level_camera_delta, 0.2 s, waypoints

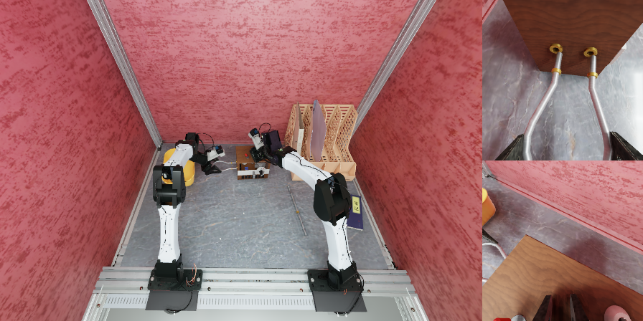R 66 725 654, -45 62 64, 82 0 58, 17. L -113 813 627, 68 71 15, 22 -1 -97, 77. Camera 891, 1 77 63, 100 -1 0

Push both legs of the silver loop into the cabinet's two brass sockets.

R503510499497501498499 L499498502502500499459
